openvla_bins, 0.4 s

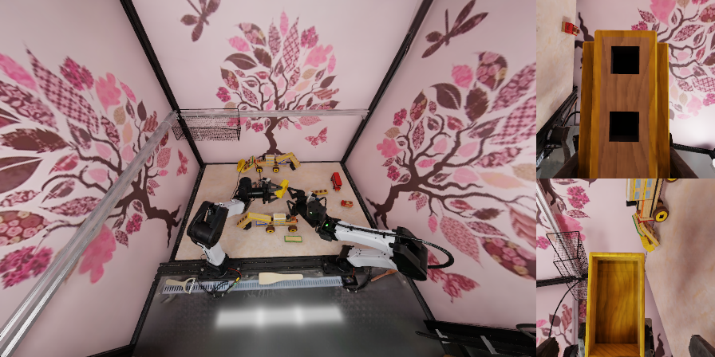R 110 90 774, -53 -54 66, 2 77 64, 91. L 60 72 786, 100 -3 5, 1 -78 -62, 52. Camera 871, 0 -64 -77

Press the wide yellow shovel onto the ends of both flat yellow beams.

129 128 128 128 128 127 252 128 128 128 128 128 128 29
